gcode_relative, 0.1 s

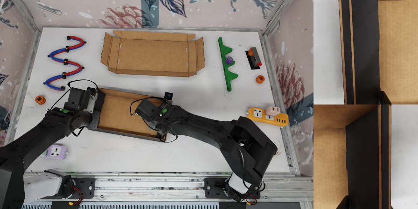R 248 -52 30, 33 -5 -94, -18 -98 -1, 39. L 266 233 32, 35 -7 -93, -19 -98 0, 31. Camera -12 -4 847, 38 -2 -92, 0 -100 2

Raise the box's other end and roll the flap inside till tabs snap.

T1 G91 G1 X0.0 Y0.0 Z0.0 A0.0 B0.0 C0.0 S39.3
T2 G91 G1 X-0.5 Y0.1 Z0.1 A0.0 B0.0 C0.0 S30.3
